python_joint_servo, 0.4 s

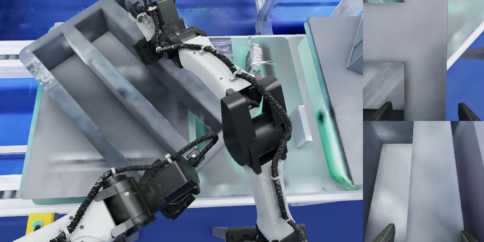R joints 25 135 112 -24 -11 -11, 546 68 93, 52 47 -71, 66 -75 -1, 65. L joints -61 71 41 -37 -5 -11, 146 -1 80, 27 -30 -91, -76 -66 -1, 72. Camera 62 0 713, 36 -4 -93, -4 -100 2
right.servo_j([0.442, 2.363, 1.958, -0.413, -0.196, -0.193])
right.gripper.move(0.065)
left.servo_j([-1.061, 1.237, 0.719, -0.644, -0.089, -0.187])
left.gripper.move(0.072)

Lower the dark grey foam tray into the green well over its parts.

right.servo_j([0.442, 2.363, 1.958, -0.415, -0.196, -0.193])
right.gripper.move(0.061)
left.servo_j([-1.061, 1.238, 0.725, -0.644, -0.089, -0.187])
left.gripper.move(0.068)
